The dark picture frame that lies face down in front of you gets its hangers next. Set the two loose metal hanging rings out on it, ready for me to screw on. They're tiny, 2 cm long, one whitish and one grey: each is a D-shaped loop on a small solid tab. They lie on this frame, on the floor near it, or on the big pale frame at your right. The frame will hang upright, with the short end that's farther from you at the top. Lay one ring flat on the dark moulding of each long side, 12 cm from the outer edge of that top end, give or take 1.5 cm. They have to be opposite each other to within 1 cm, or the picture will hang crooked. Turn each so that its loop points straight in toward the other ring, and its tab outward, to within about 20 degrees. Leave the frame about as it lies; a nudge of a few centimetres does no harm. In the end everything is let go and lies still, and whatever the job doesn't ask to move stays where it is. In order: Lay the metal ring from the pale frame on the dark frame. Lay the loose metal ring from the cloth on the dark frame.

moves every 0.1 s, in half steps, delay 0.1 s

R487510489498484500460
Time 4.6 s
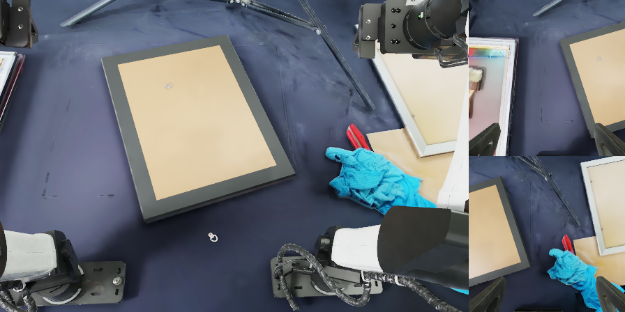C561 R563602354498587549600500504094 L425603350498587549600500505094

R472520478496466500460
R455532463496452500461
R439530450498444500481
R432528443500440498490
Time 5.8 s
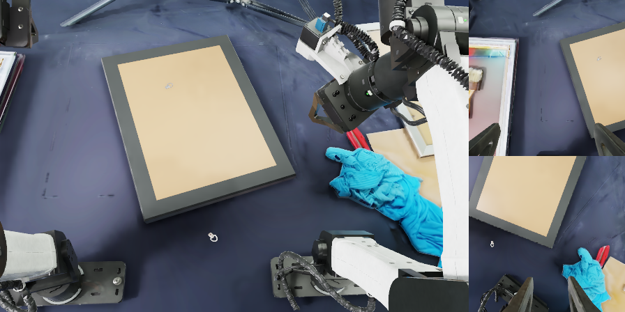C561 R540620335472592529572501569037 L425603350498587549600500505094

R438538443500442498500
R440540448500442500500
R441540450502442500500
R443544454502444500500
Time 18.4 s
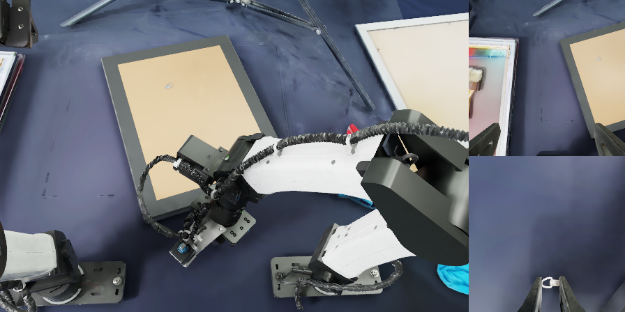C561 R501679301482596479425501567019 L425603350498587549600500505094

R508508505502498498495
R508508505502498498506
R508508505
R508508505
R508508505
R508508505
R508508505
R508508505
R510508505
R508494505
R508480505
R506440506
R506400506
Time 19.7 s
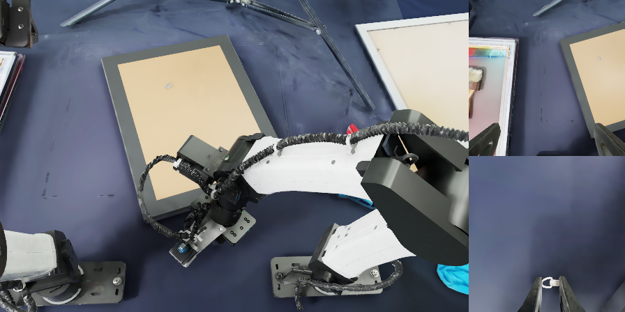C561 R502679302483596479425501566019 L425603350498587549600500505094

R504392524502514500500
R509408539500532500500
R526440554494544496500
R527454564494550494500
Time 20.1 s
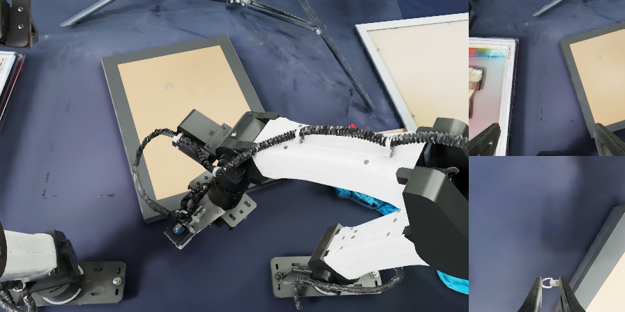C561 R501667307479596484431498572019 L425603350498587549600500505094

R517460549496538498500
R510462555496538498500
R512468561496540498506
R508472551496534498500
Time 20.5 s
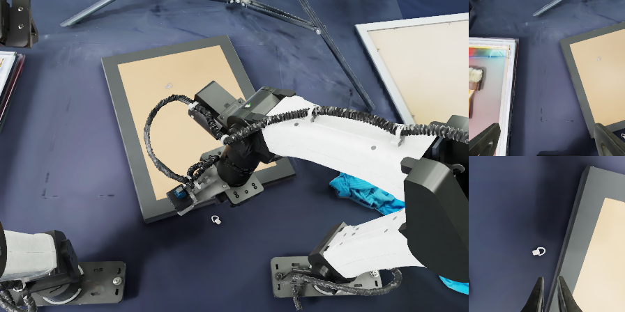C561 R503663317477597487448499585014 L425603350498587549600500505094

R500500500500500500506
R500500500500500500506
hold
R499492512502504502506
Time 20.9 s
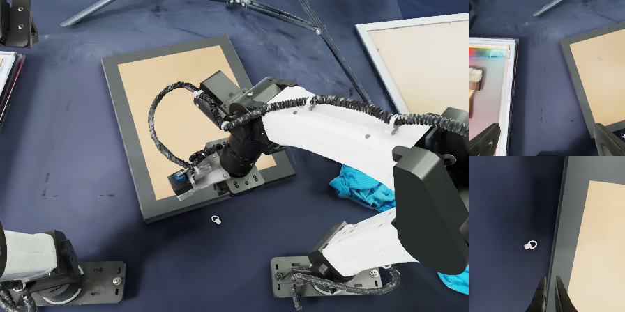C561 R504664320478597488454501589009 L425603350498587549600500505094

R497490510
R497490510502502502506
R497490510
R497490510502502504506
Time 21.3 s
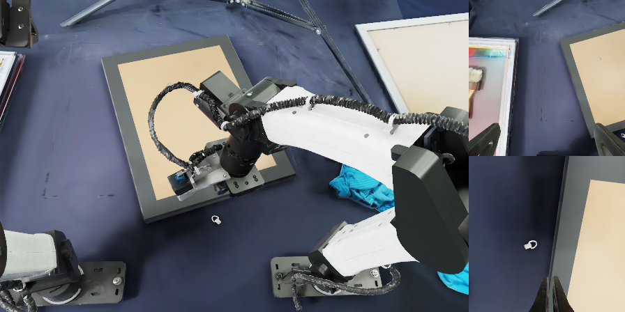C561 R504664320478597488454501589005 L425603350498587549600500505094

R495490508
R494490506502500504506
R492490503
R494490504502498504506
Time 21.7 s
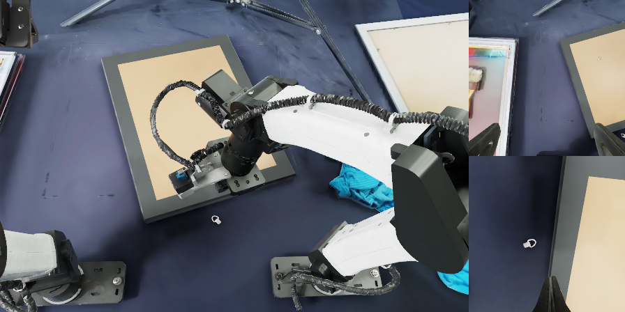C561 R505664321478597488456501590000 L425603350498587549600500505094

R494492504
R496494500
R498496500
R498496498
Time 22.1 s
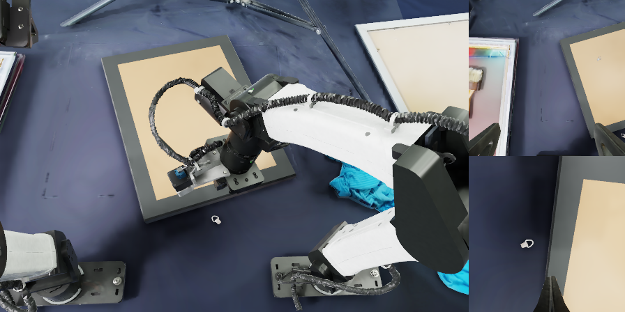C561 R504663321477597489455500589000 L425603350498587549600500505094

R498496498
R498498496500516500533
R498502494500534500533
R499504492500548498519
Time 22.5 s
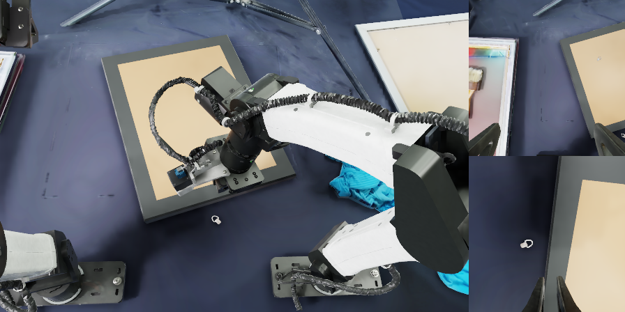C561 R504663322477597489457500590023 L425603350498587549600500505094

R503510490500558496500
R505518486500560494500
R507522490500564494500
R506520494502566494500
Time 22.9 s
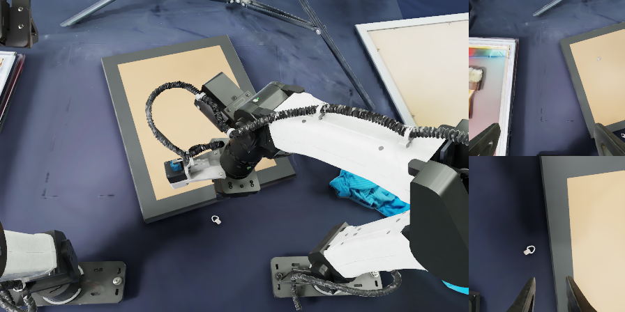C561 R503662320475597494480501598032 L425603350498587549600500505094

R504520496502566494500
R504520498504568494500
R504520498504568494500
R506520500504568494500
